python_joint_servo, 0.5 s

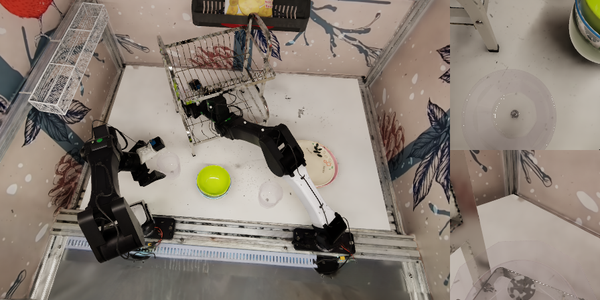R joints 46 150 114 25 -5 -2, 497 215 108, 63 75 -20, 76 -64 0, 72. L joints 26 61 42 -68 40 85, 186 275 127, 31 -56 -77, -87 -50 1, 89. Camera -176 32 951, 47 2 -88, 7 -100 1
right.servo_j([0.800, 2.614, 1.991, 0.431, -0.081, -0.035])
right.gripper.move(0.072)
left.servo_j([0.452, 1.061, 0.733, -1.184, 0.707, 1.485])
left.gripper.move(0.089)

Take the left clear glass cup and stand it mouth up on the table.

right.servo_j([0.801, 2.582, 1.987, 0.421, -0.081, -0.035])
right.gripper.move(0.031)
left.gripper.move(0.090)
